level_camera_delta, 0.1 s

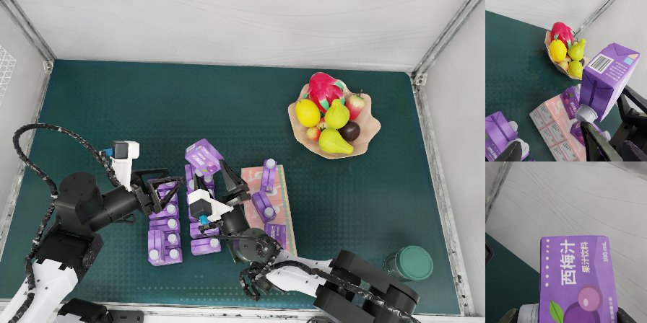R -58 683 270, -42 -19 89, 82 -51 28, 62. L -140 684 259, 78 25 58, 58 -66 -49, 72. Camera 907, 1 92 39, 100 -2 0

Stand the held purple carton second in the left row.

R498484494505496505493 L506486495506505497501
